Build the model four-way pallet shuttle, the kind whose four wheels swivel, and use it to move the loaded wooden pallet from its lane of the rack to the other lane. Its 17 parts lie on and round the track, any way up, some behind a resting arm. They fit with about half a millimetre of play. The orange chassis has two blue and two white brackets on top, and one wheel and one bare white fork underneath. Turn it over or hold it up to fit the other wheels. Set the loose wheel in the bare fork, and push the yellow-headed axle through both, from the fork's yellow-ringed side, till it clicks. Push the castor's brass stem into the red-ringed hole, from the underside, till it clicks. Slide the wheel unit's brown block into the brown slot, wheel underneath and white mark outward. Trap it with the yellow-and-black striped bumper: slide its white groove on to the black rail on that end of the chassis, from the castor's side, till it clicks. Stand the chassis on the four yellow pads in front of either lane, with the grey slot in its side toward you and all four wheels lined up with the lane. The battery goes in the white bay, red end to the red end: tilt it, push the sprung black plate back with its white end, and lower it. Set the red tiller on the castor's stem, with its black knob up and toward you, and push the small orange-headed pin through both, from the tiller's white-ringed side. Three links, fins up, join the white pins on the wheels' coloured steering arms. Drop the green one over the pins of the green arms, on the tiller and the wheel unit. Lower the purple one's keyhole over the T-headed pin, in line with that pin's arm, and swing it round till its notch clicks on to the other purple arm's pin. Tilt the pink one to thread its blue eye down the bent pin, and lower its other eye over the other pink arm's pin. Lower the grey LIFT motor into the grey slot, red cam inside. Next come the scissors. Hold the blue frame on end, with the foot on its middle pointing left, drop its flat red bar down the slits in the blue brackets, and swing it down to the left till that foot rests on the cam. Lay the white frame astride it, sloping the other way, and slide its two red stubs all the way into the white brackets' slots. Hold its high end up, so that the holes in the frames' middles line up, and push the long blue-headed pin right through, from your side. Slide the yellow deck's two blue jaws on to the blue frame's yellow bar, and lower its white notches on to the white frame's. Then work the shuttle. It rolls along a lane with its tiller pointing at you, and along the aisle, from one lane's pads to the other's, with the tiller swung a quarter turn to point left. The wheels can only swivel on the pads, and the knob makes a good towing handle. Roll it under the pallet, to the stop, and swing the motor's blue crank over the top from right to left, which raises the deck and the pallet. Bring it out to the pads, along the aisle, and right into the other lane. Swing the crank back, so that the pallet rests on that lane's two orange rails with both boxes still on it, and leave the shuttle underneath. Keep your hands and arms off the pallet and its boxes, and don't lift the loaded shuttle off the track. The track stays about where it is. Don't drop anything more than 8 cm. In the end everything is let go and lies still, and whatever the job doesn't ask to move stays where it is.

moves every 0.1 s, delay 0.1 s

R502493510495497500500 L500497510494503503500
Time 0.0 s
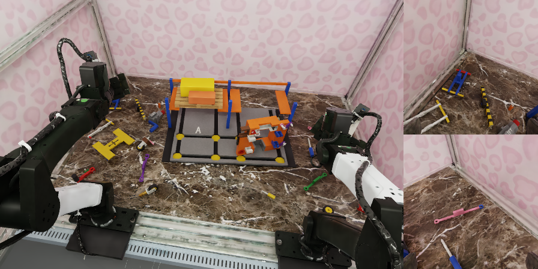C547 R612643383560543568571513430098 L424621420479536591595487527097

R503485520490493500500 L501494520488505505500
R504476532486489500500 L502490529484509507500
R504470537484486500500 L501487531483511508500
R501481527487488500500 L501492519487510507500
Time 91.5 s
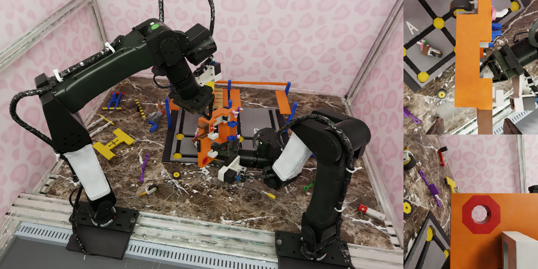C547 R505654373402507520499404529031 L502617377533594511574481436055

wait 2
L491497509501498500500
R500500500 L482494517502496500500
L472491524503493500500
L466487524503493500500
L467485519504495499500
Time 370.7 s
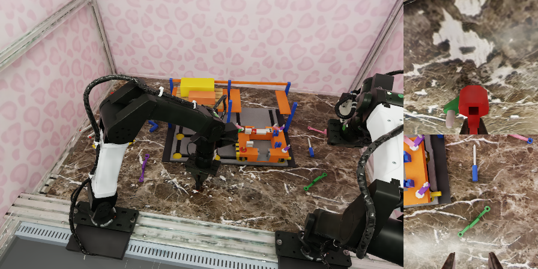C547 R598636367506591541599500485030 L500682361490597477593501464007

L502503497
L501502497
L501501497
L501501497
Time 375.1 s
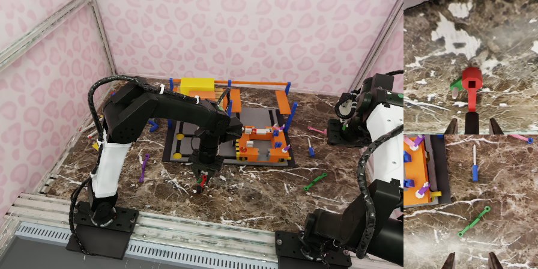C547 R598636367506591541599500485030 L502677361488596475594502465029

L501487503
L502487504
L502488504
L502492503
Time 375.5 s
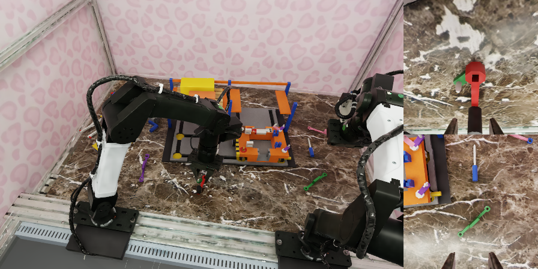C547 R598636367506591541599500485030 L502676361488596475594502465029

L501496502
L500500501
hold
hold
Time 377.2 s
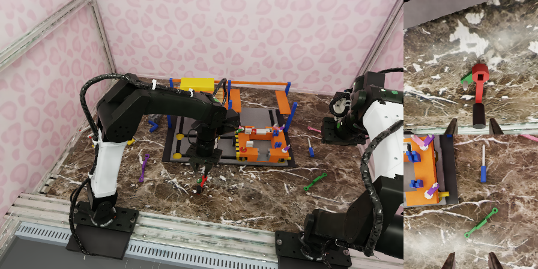C547 R593638369502592538599503488030 L501672366493597477594499467029

R472508522496507507500 L477472526507499489500
R471507522496508506500 L475476524507500490500
R470507521497508505500 L474478523508500491500
R468507520497508504500 L473478522509501491500
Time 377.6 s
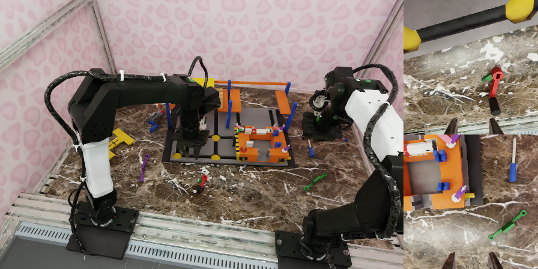C547 R581641375494595531599510488030 L493662376505599484595490471029

R479505515498508503500 L481484515507502493500
R478505514498508502500 L480485514508502494500
R475506513498508502500 L476486514508501494500
R466509513497506502500 L470483517510500494500
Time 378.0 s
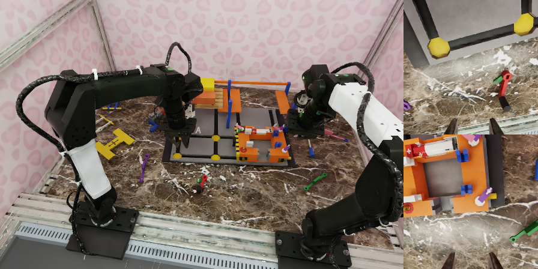C547 R571644379491596526598514484030 L485655381513599492595485472029

R476507511498506501500 L478485515509500494500
R477508509498507500500 L478486513510501495500
R474507508498507500500 L474488513510501496500
R466510508497506500500 L468486515512500496500
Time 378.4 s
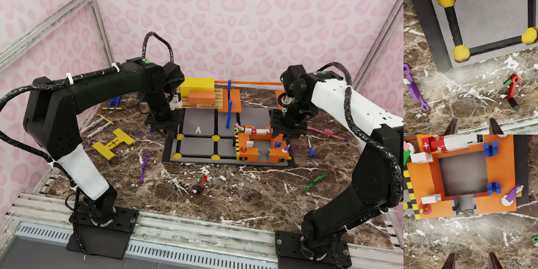C547 R561647381489597521597515482030 L476649386518598501595483473029

R476508507498506500500 L476488514510500496500
R477509505498507500500 L477489512511501497500
R474509503499507499500 L473491512511501499500
R466511501498506499500 L465490514512499499500
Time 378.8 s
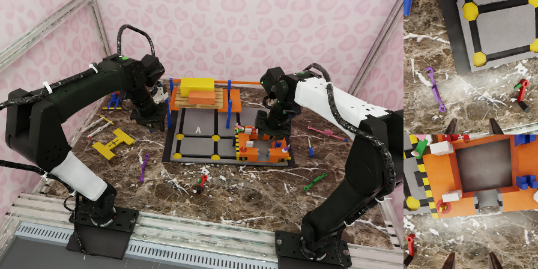C547 R550650381488598516597515479030 L466644389521597511595482475029

R474510502499505499500 L475491513511500499500
R477510501498507498500 L475492511511501501500
R475510499499507498500 L471495511510501502500
R467512496498506497500 L463494513512499503500
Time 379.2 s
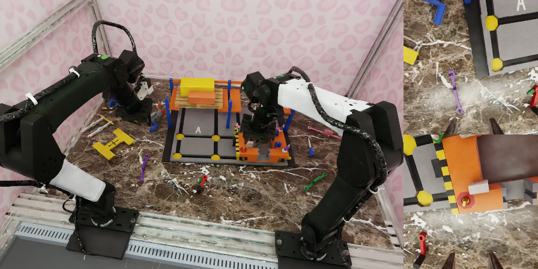C547 R540653380488599513596514477030 L456641392520596520596485477029

R476511496499505498500 L472494512510500502500
R477512496499506497500 L475494509510501504500
R476512494499507497500 L473495509510501504500
R469515491498506496500 L465495509510499505500
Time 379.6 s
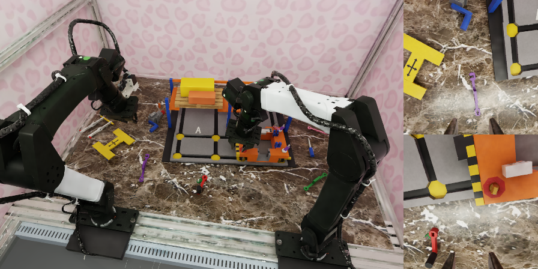C547 R530657377490599509596512475030 L445639394516595528597489480029

R465517486498505496500 L468494508510499506500
R468518484499506496500 L475495507509501506500
R470517484499507496500 L480496506508502505500
R472516483500507496500 L481497506507501504500
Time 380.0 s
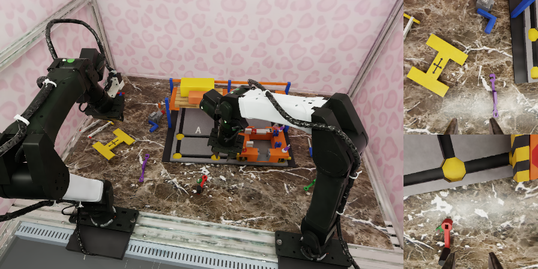C547 R517662370492600505596509474030 L434637394510593535599495484029

R475515485500507496500 L485497506507501504500
R480514486501507495500 L489498506506501503500
R488510492501506496500 L494499507506502502500
R492509495502506496500 L496499508505502502500
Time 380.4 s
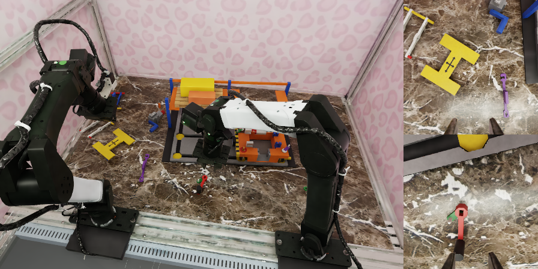C547 R507666364494600503596506471030 L429636393507593537599499485029

R495508496502505496500 L499500509505502501500
R495508496502504496500 L500499509505501501500
R496508495501503496500 L500499509505501500500
R499507498502503496500 L500499510505501500500
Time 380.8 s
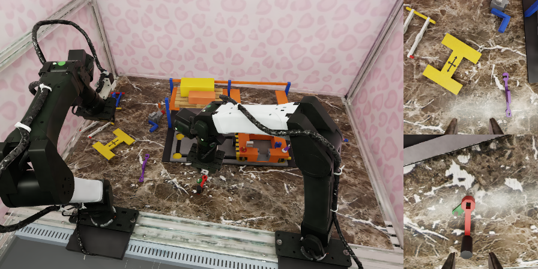C547 R504668361495600503595505469030 L429636393506592538599500484029

R499506499502503496500 L500499509504501500500
R500506499502502496500 L500498507503500500500
R499506497502502496500 L501499504
R499507497501502496500 L501500502
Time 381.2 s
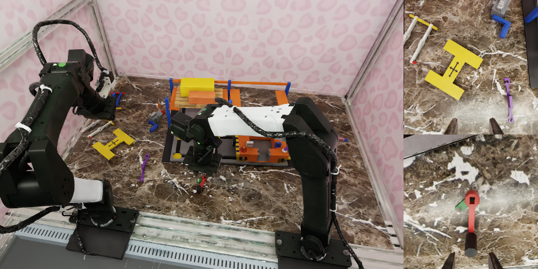C547 R502669359496600503595505468030 L428636395506591541599501484029

R501506499502502496500
R503505501502502497500
R505504502502502497500
R506504503502501497500
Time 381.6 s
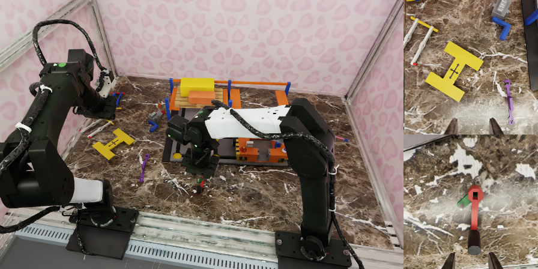C547 R500670358496600503594505467030 L428636395506591542599501484029

R507504502501501496500
R507504502501501496500
R507504501501501496500
R506503501500501497500
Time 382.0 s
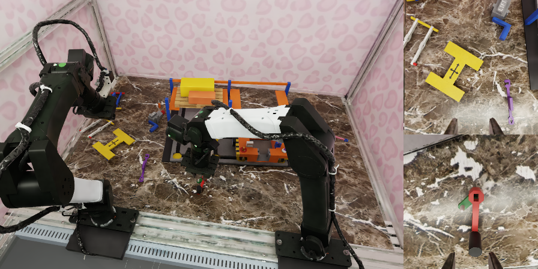C547 R500670359497600504594505467030 L428636395506591542599501484029

R505503500
R504503499
R504502498
R503501498
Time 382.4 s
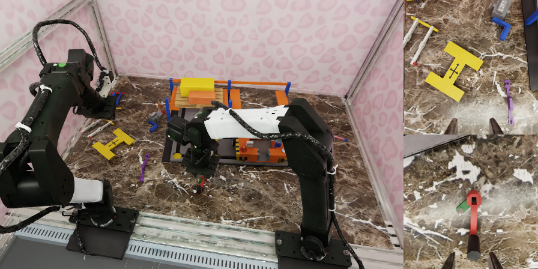C547 R501670359498600505594503467030 L428636395506591542599501484029

R503501499
R502500499
hold
hold
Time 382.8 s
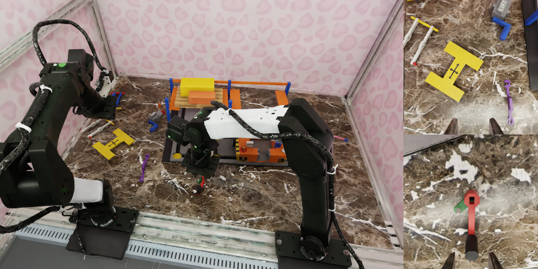C547 R501671359499600504594502466030 L428636395506591542599501484029

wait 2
R501511501
R502520503
R500520503
R496520505
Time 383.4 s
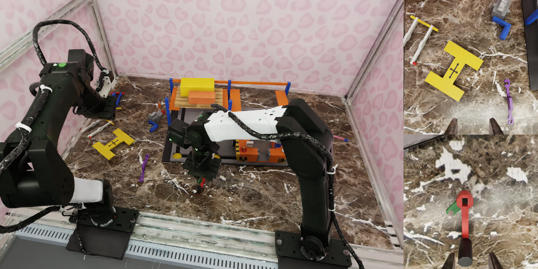C547 R503674358501600503594500466030 L428636395506591541599501484029

R493517506502500503500
R493516506502500503500
R493513506502500503500
R493510506502500503500
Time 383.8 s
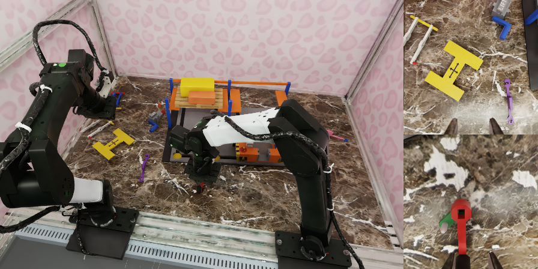C547 R503679358502600503594499466030 L428636395506591541599501484029

R494509506502500503500
R495510505
R496509505
R496509505
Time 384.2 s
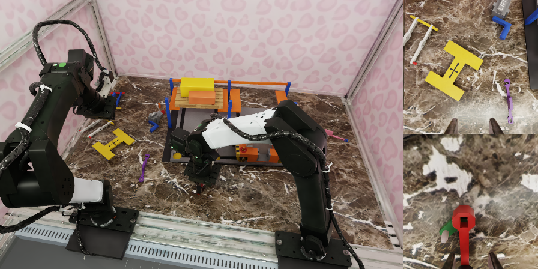C547 R503682358501600503594500466030 L428636395506591541599501484029

R495509505
R495507504
R495505504
R495502504
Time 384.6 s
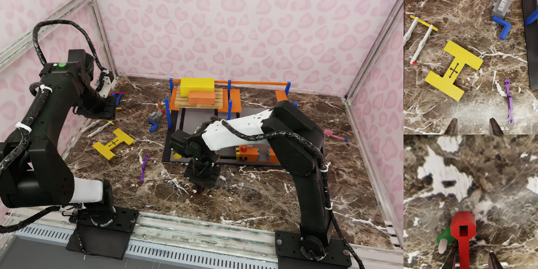C547 R503684358501600503594501466030 L428636395506591541599501484029

R496501504
R496501504
R496501504
R497501503
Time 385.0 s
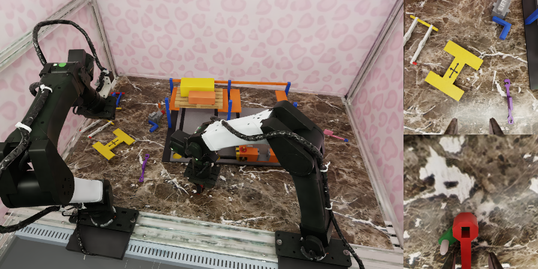C547 R502684359500600504594501466030 L428636395506591541599501484029

R498501502
R499501502
hold
hold
